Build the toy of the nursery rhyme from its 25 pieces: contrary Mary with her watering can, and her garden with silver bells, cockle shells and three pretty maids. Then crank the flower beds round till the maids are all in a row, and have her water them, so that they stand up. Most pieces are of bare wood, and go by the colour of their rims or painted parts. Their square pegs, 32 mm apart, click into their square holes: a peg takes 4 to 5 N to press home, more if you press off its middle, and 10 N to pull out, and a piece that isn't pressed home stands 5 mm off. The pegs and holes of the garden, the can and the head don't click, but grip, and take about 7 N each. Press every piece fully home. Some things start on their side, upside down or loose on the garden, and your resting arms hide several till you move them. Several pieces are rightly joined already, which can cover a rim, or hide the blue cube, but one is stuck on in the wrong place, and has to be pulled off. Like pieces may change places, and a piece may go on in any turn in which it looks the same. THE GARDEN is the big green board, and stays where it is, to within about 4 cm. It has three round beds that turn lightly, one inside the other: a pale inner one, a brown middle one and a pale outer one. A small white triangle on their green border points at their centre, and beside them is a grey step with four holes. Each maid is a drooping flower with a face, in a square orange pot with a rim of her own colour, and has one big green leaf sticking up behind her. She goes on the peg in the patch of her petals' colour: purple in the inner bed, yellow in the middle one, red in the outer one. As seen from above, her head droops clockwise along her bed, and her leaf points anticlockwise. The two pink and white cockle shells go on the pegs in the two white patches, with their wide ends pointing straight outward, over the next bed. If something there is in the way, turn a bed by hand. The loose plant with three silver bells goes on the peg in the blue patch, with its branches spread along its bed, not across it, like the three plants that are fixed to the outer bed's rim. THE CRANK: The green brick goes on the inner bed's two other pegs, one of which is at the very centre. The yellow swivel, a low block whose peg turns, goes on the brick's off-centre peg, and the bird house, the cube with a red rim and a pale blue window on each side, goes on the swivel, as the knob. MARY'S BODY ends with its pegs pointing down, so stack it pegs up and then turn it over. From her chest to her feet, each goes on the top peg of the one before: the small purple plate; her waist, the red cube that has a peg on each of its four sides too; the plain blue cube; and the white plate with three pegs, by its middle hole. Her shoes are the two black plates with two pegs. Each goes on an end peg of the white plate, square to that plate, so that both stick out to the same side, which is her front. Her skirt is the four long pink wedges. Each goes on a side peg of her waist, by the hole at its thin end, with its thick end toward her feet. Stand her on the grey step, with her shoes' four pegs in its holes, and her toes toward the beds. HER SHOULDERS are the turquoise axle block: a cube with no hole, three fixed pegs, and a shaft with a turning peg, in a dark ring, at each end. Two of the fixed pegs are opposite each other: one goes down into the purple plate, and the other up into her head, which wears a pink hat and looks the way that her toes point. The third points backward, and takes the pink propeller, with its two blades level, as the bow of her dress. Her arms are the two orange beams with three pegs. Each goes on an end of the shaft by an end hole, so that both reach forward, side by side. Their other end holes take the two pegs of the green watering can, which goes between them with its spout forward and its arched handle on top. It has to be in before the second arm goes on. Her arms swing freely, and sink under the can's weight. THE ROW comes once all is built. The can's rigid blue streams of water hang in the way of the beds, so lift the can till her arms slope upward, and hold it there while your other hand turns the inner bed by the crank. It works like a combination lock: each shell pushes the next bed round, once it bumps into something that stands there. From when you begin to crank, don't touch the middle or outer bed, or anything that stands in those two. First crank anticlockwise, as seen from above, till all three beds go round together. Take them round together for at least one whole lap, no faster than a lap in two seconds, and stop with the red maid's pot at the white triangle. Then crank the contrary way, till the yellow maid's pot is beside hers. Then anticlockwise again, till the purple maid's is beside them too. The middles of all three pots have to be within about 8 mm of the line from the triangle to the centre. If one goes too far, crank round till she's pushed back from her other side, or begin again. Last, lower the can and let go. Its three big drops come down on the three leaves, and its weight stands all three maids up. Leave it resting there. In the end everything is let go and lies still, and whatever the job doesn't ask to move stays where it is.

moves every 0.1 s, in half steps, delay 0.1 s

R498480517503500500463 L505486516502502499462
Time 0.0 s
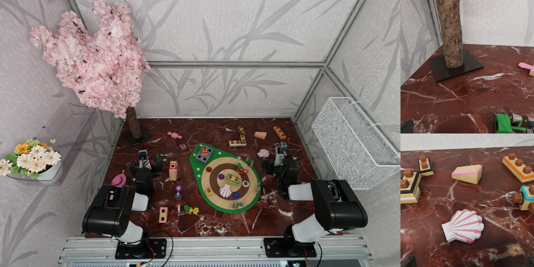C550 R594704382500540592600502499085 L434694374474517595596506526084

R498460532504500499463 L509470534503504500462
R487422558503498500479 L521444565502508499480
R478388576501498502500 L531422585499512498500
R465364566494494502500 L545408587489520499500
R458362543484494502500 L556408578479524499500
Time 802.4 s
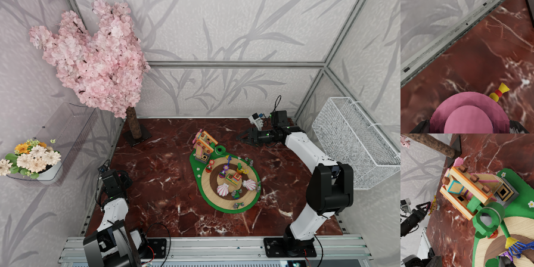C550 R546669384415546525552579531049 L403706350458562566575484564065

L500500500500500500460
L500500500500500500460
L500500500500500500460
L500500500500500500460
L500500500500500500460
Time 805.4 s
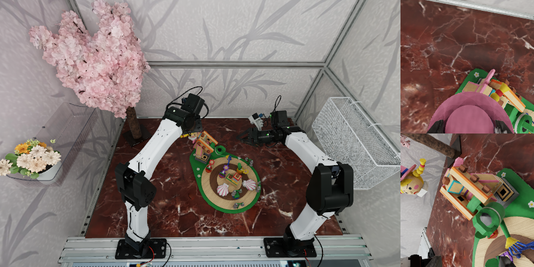C550 R546669384415546525552579531049 L499655393500575566598487515042

L538486529539458510490
L520508535536458507490
L502522529527466505490
L493528521517474505490
L491512512511484504490
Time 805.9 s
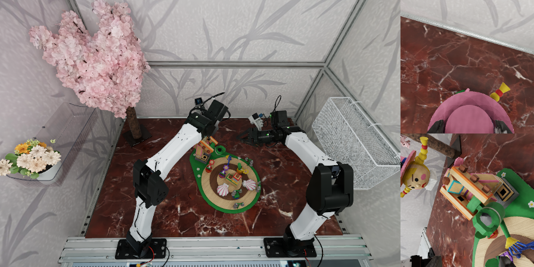C550 R546669384415546525552579531049 L504658397487565575595487528042

L494494505508490501490
L493490501507492502490
L493492498504494505490
L493494498504494505490
L495496497504494505490
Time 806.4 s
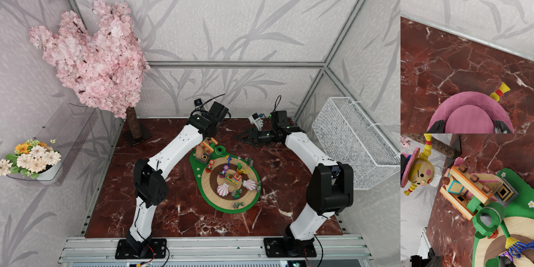C550 R546669384415546525552579531049 L504658398486563576594485530042

L495496497504494505490
L495496497502496506490
L493496495501496504490
L493498495501496504490
L493498495501496504490
L493498495501496504490
L493498495501496504490
L493498495502496506490
L493498495501496504490
L496498495
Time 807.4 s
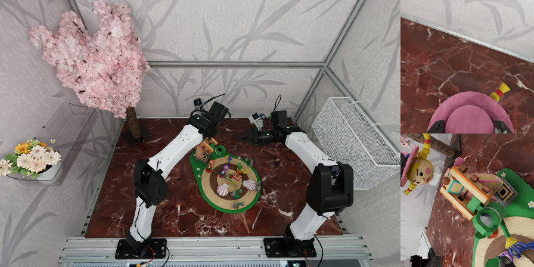C550 R546669384415546525552579531049 L503658399484562577594485531042

L498498494
L498498494
L498498494
L498498494
L498498494
L499498496
L499498496
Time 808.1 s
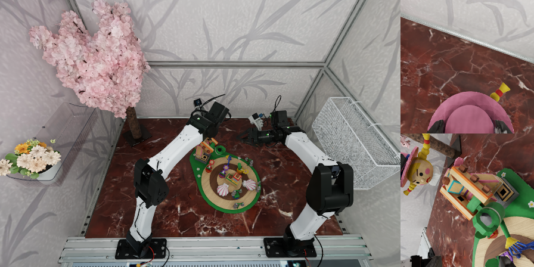C550 R546669384415546525552579531049 L503658398483562577594486532042

hold
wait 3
L500504500
L500510500
L501514502
L503516500
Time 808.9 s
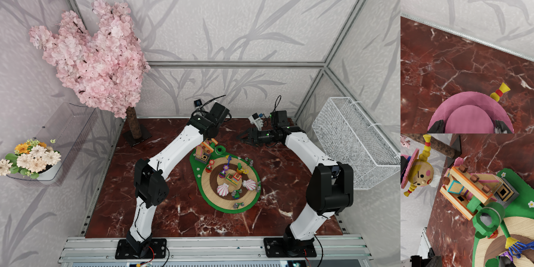C550 R546669384415546525552579531049 L503660398482563576594488532042

L501506502
hold
L501494502
L501492502
L500494500
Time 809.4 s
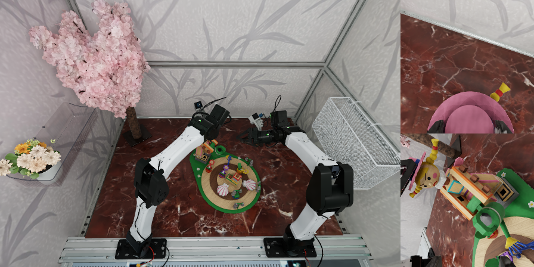C550 R546669384415546525552579531049 L503661398482563576594488532042

L500494500
L500494500
L500492500
L500490500
L500490500
L499488498
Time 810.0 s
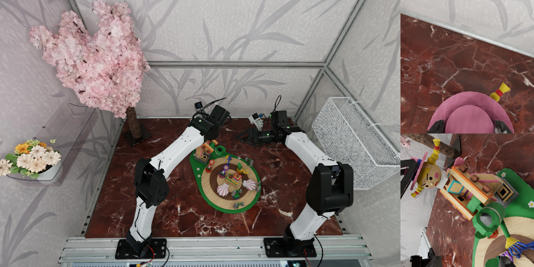C550 R546669384415546525552579531049 L503662398482563576594488532042

L499488498
L499490498
L499488498
L499490498
L499490498
L499490498
L498490497
L498490497
L498488497
L496488498
L496488498
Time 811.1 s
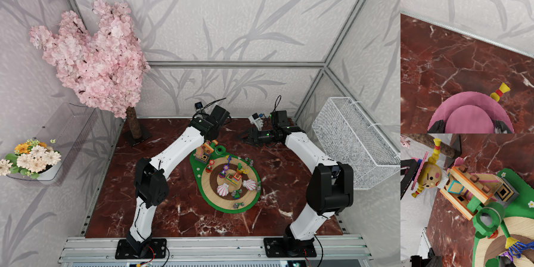C550 R546669384415546525552579531049 L503662398482563576594488532042

L496488498
L496488498
L496488498
L496492498
L494500499
L496506501
L497510502
L498508504
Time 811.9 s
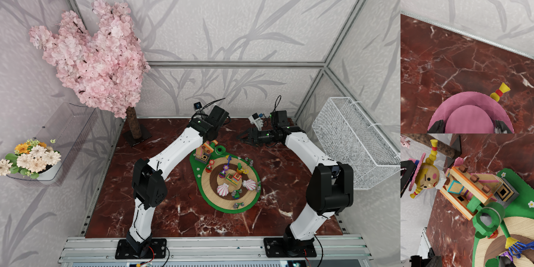C550 R546669384415546525552579531049 L503662397483562576594487532042

L498508504
L497508502
L497508502
L497508502
L497508502
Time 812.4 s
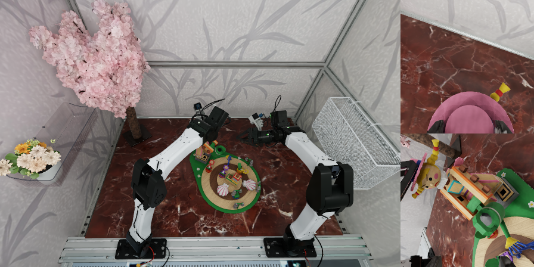C550 R546669384415546525552579531049 L503662397483561577594486532042

L497508502
L497508502
L498508501
L500508500
L500508500
L500508500
L500508500
L500508500
L500508500
L500506500
L500506500
L500508500
L500506500
L500506500
L500506500
L500506500
L500506500
L500506500
L500506500
L500506500
L500506500
L500506500
L500506500
L502508499
L502512499
L502514499
L502516499
L502516499
L502516499
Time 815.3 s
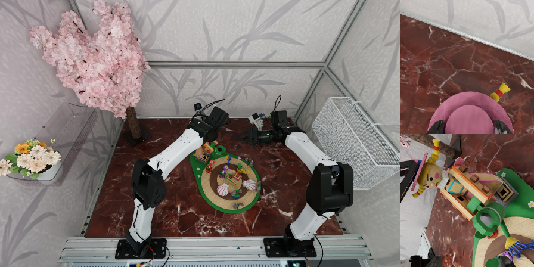C550 R546669384415546525552579531049 L503662398483561577594485532042

L502516499
L502516499
L502516499
L502516499
L502516499
L502516499
L502514499
L502512499
L500542490486502508490
L498572481474504513490
L495604468464508518490
L492634458450510524490
L488662443439512530490
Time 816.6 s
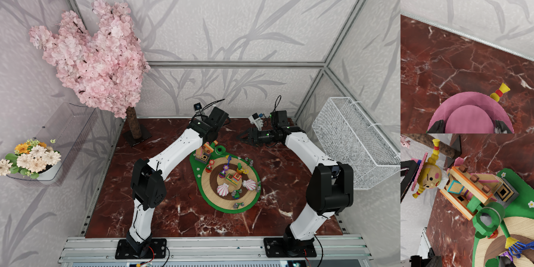C550 R546669384415546525552579531049 L503662398484561578594485532042

L483690430426512535490
L483690430429512536490
L481688431429512536490
L487642451447510526490
L496594472465506517490
L498560484479504512490
L501530494491500505490
L502530496491500505490
L502530496491502505490
L501532494489502506490
L501532494489502506490
L501532494489502506490
L501530494489502506490
L501532494489502506490
L501530494489502506490
L501524494491502505490
L501524494491502505490
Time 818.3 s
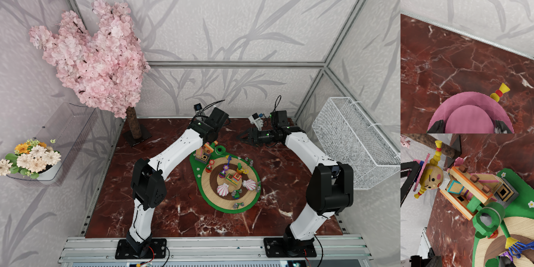C550 R546669384415546525552579531049 L503663398483561577594486532042

L501524494491502505490
L501524494491502505490
L501522494492502503490
L501518494492502503490
L501516494494502502490
L501516494494502502490
L501516494494502502490
L501516494494502502490
L501516494494502502490
L501514494
L501514494
L499514496
L499514496
L499514496
L499514496
L499514496
L494572477474506513490
L489628457452510523490
L483658440439512530490
L476688424426514535490
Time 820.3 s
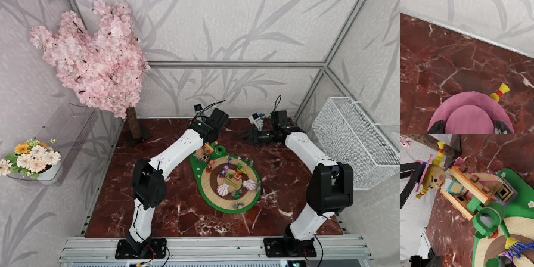C550 R546669384415546525552579531049 L503664398483562577594486532041

L475678426429512530490
L470674427434512526490
L475676426436514532490
L480676426437516537490
L484680428429516543490
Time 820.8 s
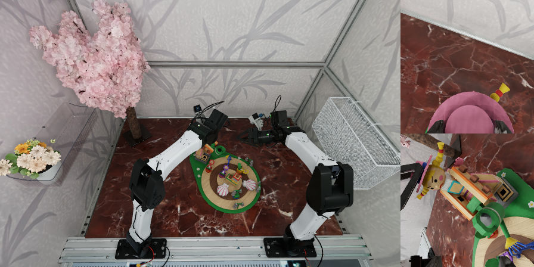C550 R546669384415546525552579531049 L503664397484560578594484532041

L486684430422516546490
L480680432418512541490
L472672428416510535490
L466670425425510528490
L467670422432510523490
